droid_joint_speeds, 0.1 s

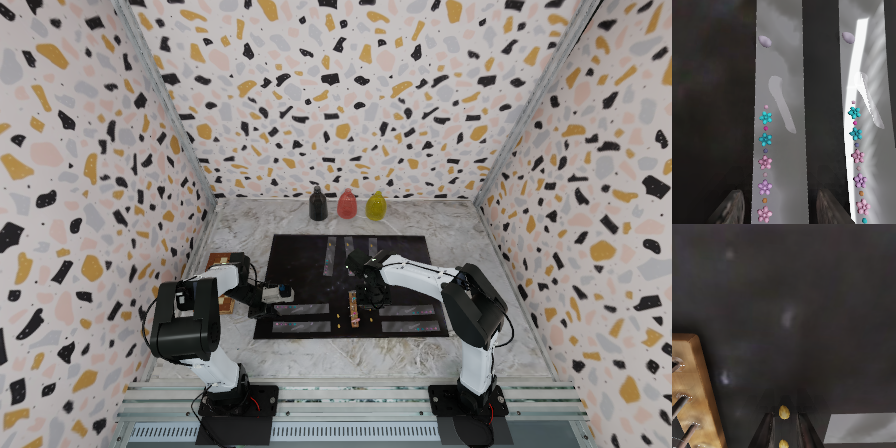R joints 43 113 77 -55 0 40, 257 -63 23, 0 0 -100, 5 -100 0, 15. L joints 6 96 47 -44 34 94, 249 234 24, 1 -57 -82, -100 -4 1, 42. Camera -122 60 878, 65 -1 -76, 0 -100 1

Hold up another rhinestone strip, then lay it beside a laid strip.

[0.03, -0.28, -0.02, 0.01, 0.02, 0.03, 0.83, -0.01, -0.43, -0.05, 0.01, 0.00, -0.02, 0.54]
